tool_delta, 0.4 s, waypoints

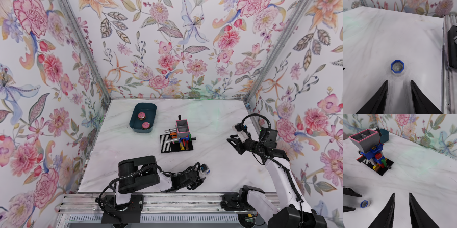R 327 695 395, -52 57 64, 78 0 63, 27. L 176 852 257, 75 54 38, 44 2 -90, 47. Camera 882, 1 77 63, 100 -1 0

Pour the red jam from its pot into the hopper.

R500500500500500500501 L507497495501501499501
